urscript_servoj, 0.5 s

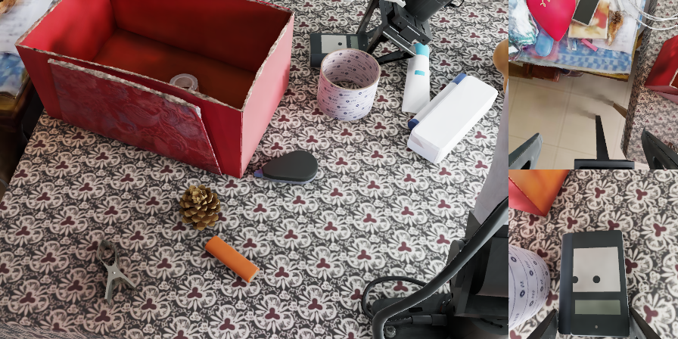R joints -10 128 92 -61 -35 -91, 406 -280 20, 2 59 -81, 99 -15 -8, 59. L joints 12 76 98 -84 5 11, 270 356 302, 48 1 -88, 1 -100 -1, 92. Camera -170 -71 555, 58 -5 -82, -9 -100 0
servoj([-0.1701, 2.2258, 1.6116, -1.0562, -0.6110, -1.5920]) # right
rq_move(91) # right
servoj([0.2137, 1.3289, 1.7053, -1.4696, 0.0926, 0.1950]) # left
rq_move(0) # left

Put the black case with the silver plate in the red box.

servoj([-0.1743, 2.1744, 1.6457, -1.0864, -0.6274, -1.5669]) # right
rq_move(205) # right
